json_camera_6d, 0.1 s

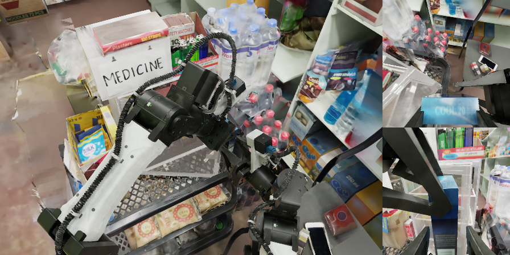R 93 41 709, -60 -68 42, 79 -44 42, 46. L 75 1 677, 55 11 83, 62 61 -49, 51. Camera 855, 1 -64 -77
{"right": {"position": [0.093, 0.041, 0.709], "rotation": [0.099, -0.590, -0.801, 0.794, -0.439, 0.421], "gripper": 0.046}, "left": {"position": [0.075, 0.001, 0.677], "rotation": [0.561, -0.785, -0.264, 0.621, 0.610, -0.493], "gripper": 0.051}}

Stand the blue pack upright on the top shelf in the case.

{"right": {"position": [0.092, 0.037, 0.700], "rotation": [0.082, -0.561, -0.824, 0.789, -0.469, 0.397], "gripper": 0.040}, "left": {"position": [0.075, 0.000, 0.677], "rotation": [0.559, -0.785, -0.266, 0.621, 0.609, -0.492], "gripper": 0.048}}
